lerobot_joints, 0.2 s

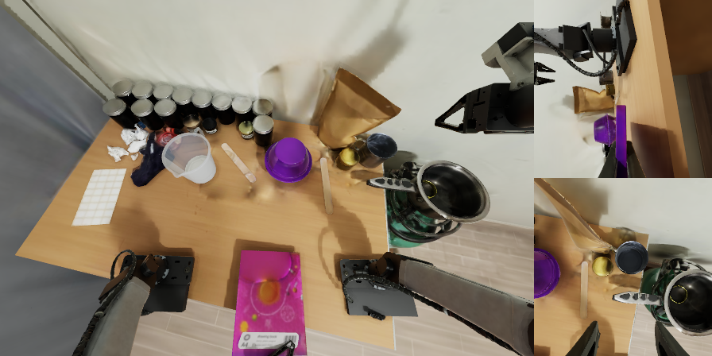R joints -13 78 98 -82 -6 -12, 287 -355 312, 48 0 -88, 1 -100 1, 51. L joints -137 131 73 -42 -79 -11, -150 -55 57, 69 -70 -19, -15 12 -98, 8. Camera 57 -2 572, 38 1 -92, 2 -100 0
{"right_j1.pos": -12.6, "right_j2.pos": 78.3, "right_j3.pos": 98.3, "right_j4.pos": -82.0, "right_j5.pos": -5.8, "right_j6.pos": -11.6, "right_grip.pos": 55, "left_j1.pos": -137.1, "left_j2.pos": 130.7, "left_j3.pos": 73.2, "left_j4.pos": -42.0, "left_j5.pos": -78.9, "left_j6.pos": -10.7, "left_grip.pos": 8}

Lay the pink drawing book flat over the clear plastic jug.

{"right_j1.pos": -12.6, "right_j2.pos": 78.3, "right_j3.pos": 98.3, "right_j4.pos": -82.0, "right_j5.pos": -5.8, "right_j6.pos": -11.6, "right_grip.pos": 56, "left_j1.pos": -137.1, "left_j2.pos": 130.4, "left_j3.pos": 73.7, "left_j4.pos": -44.4, "left_j5.pos": -80.6, "left_j6.pos": -12.0, "left_grip.pos": 0}
